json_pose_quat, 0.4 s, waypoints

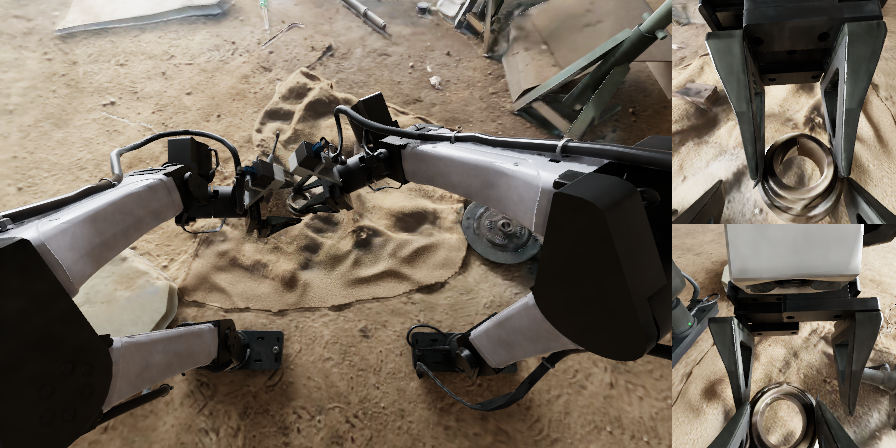R 271 92 169, -22 88 -41, 97 24 -2, 42. L 275 114 148, 22 -88 -42, -97 -22 -3, 78. Camera 48 21 589, 38 1 -93, 1 -100 0
{"right": {"position": [0.271, 0.092, 0.169], "rotation": [0.431, -0.522, -0.658, -0.330], "gripper": 0.042}, "left": {"position": [0.275, 0.114, 0.148], "rotation": [0.325, 0.654, -0.531, 0.430], "gripper": 0.078}}

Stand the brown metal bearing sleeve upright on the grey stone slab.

{"right": {"position": [0.272, 0.091, 0.169], "rotation": [0.428, -0.525, -0.657, -0.329], "gripper": 0.031}, "left": {"position": [0.267, 0.100, 0.146], "rotation": [0.337, 0.662, -0.514, 0.428]}}
